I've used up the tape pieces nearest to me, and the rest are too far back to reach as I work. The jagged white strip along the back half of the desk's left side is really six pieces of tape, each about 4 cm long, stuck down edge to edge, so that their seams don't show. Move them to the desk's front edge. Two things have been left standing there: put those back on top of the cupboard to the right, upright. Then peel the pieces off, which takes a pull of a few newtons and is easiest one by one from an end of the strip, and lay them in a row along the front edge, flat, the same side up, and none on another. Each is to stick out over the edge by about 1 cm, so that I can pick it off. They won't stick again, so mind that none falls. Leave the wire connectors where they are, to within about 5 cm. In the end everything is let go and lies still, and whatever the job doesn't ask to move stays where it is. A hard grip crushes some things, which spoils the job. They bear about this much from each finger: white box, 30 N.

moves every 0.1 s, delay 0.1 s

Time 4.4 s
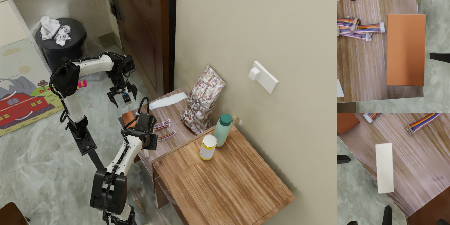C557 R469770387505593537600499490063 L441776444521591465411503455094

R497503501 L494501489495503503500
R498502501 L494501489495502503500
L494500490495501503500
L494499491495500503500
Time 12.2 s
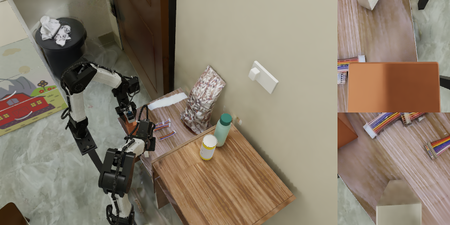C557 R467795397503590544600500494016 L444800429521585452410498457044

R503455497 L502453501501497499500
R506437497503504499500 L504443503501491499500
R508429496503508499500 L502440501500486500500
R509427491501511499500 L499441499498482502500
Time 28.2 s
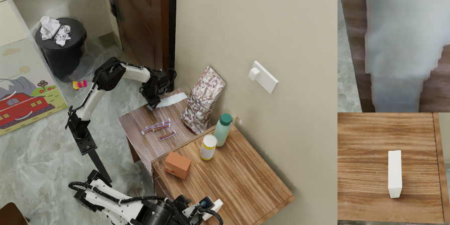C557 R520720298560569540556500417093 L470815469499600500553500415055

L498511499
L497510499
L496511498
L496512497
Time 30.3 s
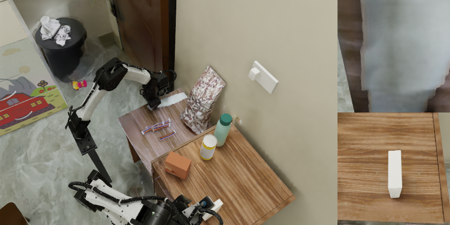C557 R520720298560569540556500417093 L470818470501600501553500415055

L492502494
L492505494
L492505494
L492505494
L492505494
L492505494
L492505495498500502500
L492505494
L492505494498500502500
L492505494498500502500
L492505494498500502500
L492505494498500502494
L492505494498500503494
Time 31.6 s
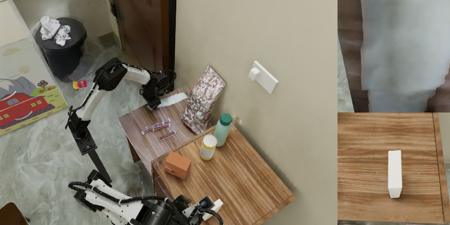C557 R520720298560569540556500417093 L470818469502600501553500415052

L491505495499500503487
L491505496499500503487
L491505496499500503487
L492505496499500503489
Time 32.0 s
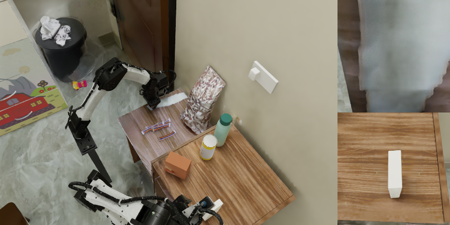C557 R520720298560569540556500417093 L470818469502600501553500415039

L492505496499500503494
L492505496499500503494
L493499496499500503494
L494494497499500503504
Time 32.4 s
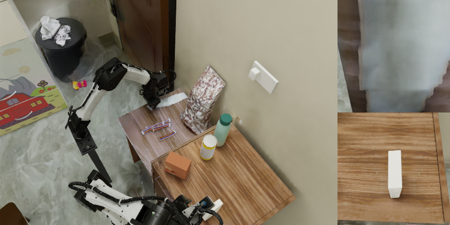C557 R520720298560569540556500417093 L470818469502600501553500415039

L495484498499500503500
L497475499499500503500
L499464501499500503500
L501453503499500503500
L501457502
L502463502
L502470501
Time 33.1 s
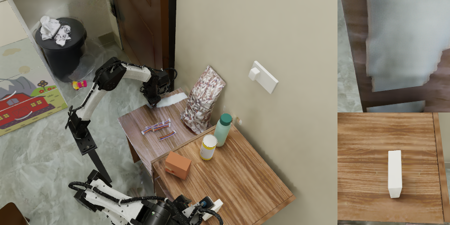C557 R520720298560569540556500417093 L470814469498600499553500415039

L503471502
L506471504502500497500
L507471505502500496500
L508473505502500496500
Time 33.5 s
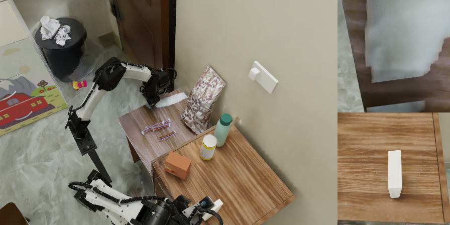C557 R520720298560569540556500417093 L469812469496600498553500415039

L507480504502500496500
L503490502
hold
L498505498
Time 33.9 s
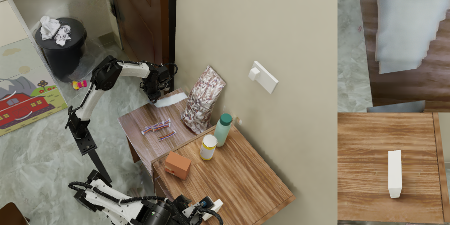C557 R520720298560569540556500417093 L471805470500600501553500415039

L499505498
L500505498
L500505498
L500505499
L499505499
L499505499
L499505499
L499505499
L499504499
L499504499
L499504499
L499504499
L500504500
L500503500
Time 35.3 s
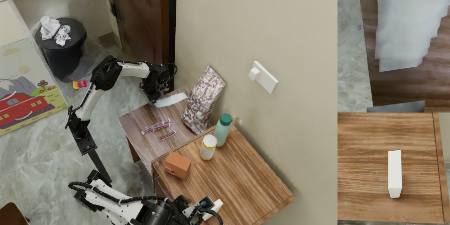C557 R520720298560569540556500417093 L470806470499600500553500415039

L501503500
L494502496500507500500
L487502492500514500500
L480499488500521500500
L482489489501526498500
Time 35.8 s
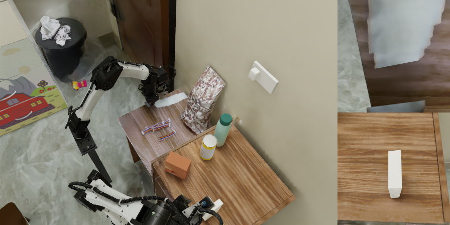C557 R520720298560569540556500417093 L464812466494600496544499410039

L487478493503528494500
L491473496505529491500
L490476496504529492500
L488480495504529493500
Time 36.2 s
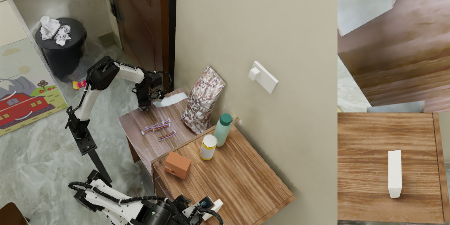C557 R520720298560569540556500417093 L457810461494600496519497402039

L487484495503529494500
L486484494503530494500
L487484495503530494500
L487484494504530493500
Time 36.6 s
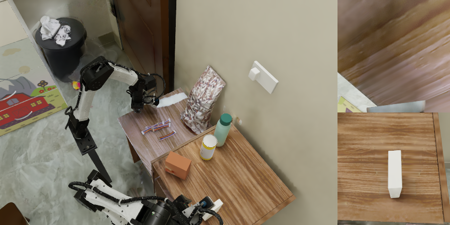C557 R520720298560569540556500417093 L450810457494600496491495401039

L487485494503530494500
L486486493503530494500
L486487494503530494500
L485488493503530494500
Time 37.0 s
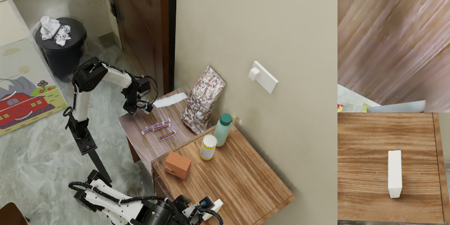C557 R520720298560569540556500417093 L443810452495600496463495407039

L485489493503530494500
L486489493503530494500
L486490493503530495500
L486491493503530495500
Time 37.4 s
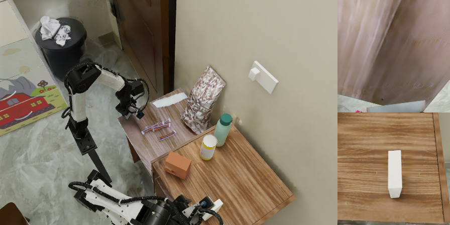C557 R520720298560569540556500417093 L435810447495600497439495421039

L487494494503530495500
L488496494503529496500
L493502498503522496500
L498505501503515496500
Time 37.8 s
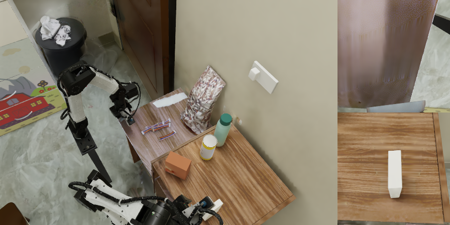C557 R520720298560569540556500417093 L430811443495600497420495440039

L501506503503509496500
L502506504503506496500
L501506503502504497500
L500507502501503498500
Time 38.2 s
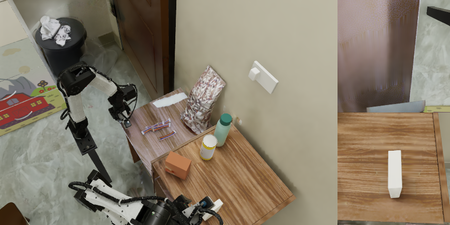C557 R520720298560569540556500417093 L429814443498600499415498447039

L500508501
L499508500
L499507500
L500504500
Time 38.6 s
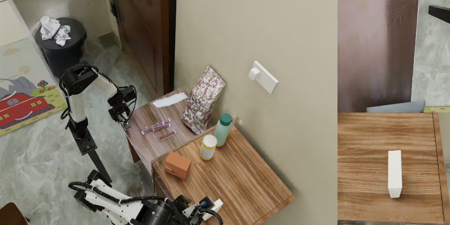C557 R520720298560569540556500417093 L429817443499600499415499448039

hold
hold
hold
hold
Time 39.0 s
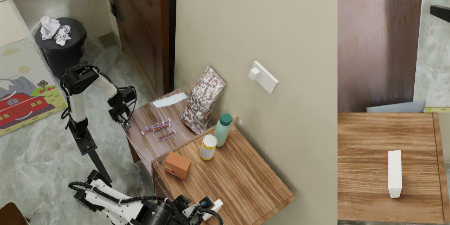C557 R520720298560569540556500417093 L429817443499600500415500448039

hold
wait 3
L499499500500501500528
L499499499500501500528
L499499499500501500517
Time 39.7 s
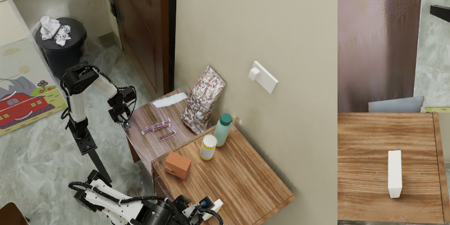C557 R520720298560569540556500417093 L429817443499600500414499448066

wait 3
L501490501
L502482501
L506474503500495500500
L511470507500490500500
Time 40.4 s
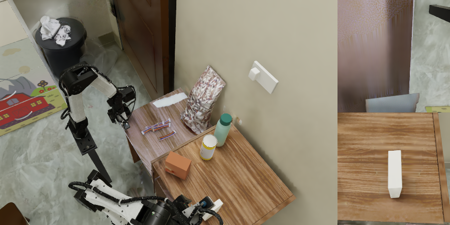C557 R520720298560569540556500417093 L428815443499600500414499449066

L519473511500482500500
L521477512500476501500
L522481511499472501500
L521485511498470502500
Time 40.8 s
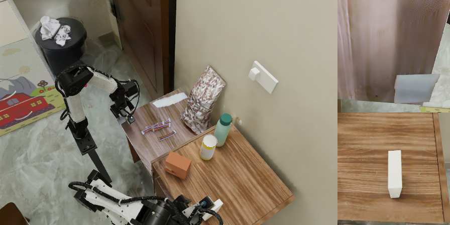C557 R520720298560569540556500417093 L435807448502600502424503435066

L522490510497470503500
L524493510497470504500
L525495509497470503500
L524496509498469503500
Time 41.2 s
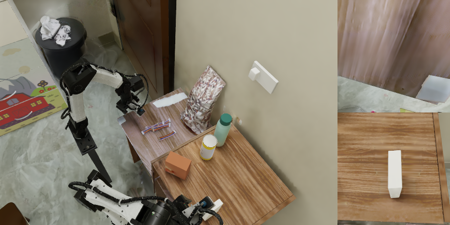C557 R520720298560569540556500417093 L443804454502600502444502417066

L522497509498469503500
L521498509498469503500
L523499510498469502500
L523500510498469502500
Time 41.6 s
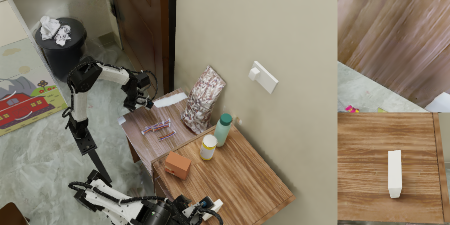C557 R520720298560569540556500417093 L450802458501600501469502405066

L525502510498469502500
L526502510498469502500
L527503510498469502500
L527503510499470502500
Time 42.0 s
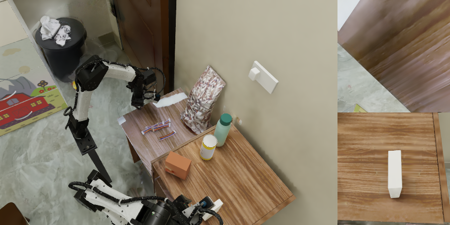C557 R520720298560569540556500417093 L457802463501600501496501400066

L526504510499470502500
L526504509498470502500
L525507509498469502500
L524509509498469502500
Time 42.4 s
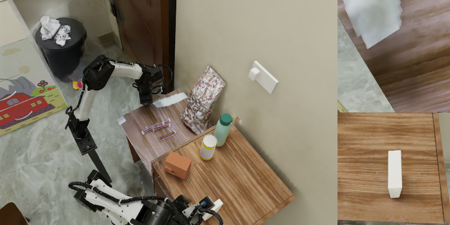C557 R520720298560569540556500417093 L465803468501600501523501403066

L522512507498476502500
L520514505498484503500
L518514504499491502500
L515513502499494502500
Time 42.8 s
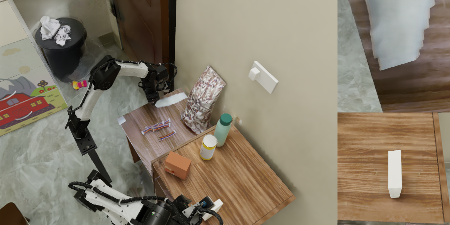C557 R520720298560569540556500417093 L471805471501600501540501408066

L513512501499496502500
L512510502499497502500
L512510502499497502500
L511510501499497502500
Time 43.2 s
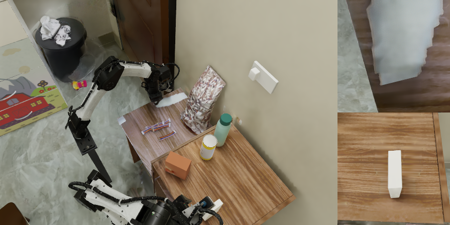C557 R520720298560569540556500417093 L474807473500600501541501409066

L510511500499497502500
L509511499
L507509498
L506508497
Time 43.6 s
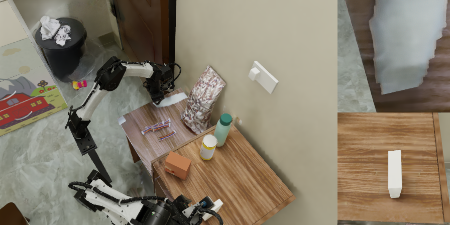C557 R520720298560569540556500417093 L475809473500600500542500409066

L505506497
L505506498
L505506498
L505506498
L504506497
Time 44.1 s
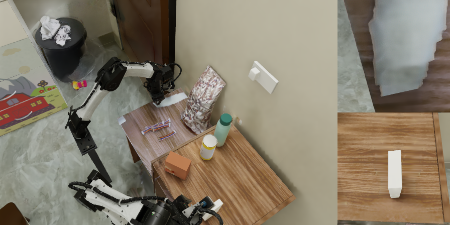C557 R520720298560569540556500417093 L476809473500600500543500410066

L502504497
hold
hold
hold
